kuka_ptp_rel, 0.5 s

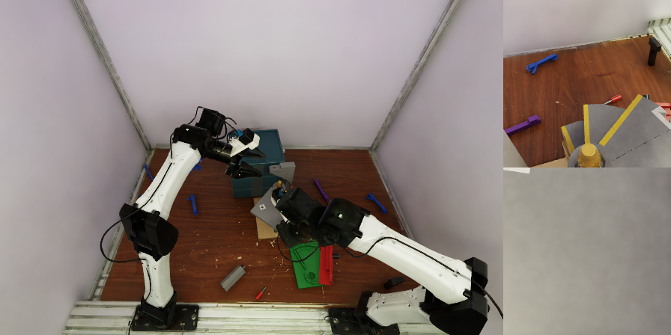R joints 56 77 80 -67 12 22, 200 -61 230, 40 25 -88, 53 -85 0, 0. L joints -21 113 125 -70 66 60, 346 19 343, -11 -93 -34, -99 14 -7, 63. Camera -110 35 874, 64 1 -77, 2 -100 0

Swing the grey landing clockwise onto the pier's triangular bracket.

R: PTP_REL {A1 0.04, A2 0.07, A3 0.24, A4 -0.32, A5 -0.13, A6 -0.37}
L: GRIP(64.2)
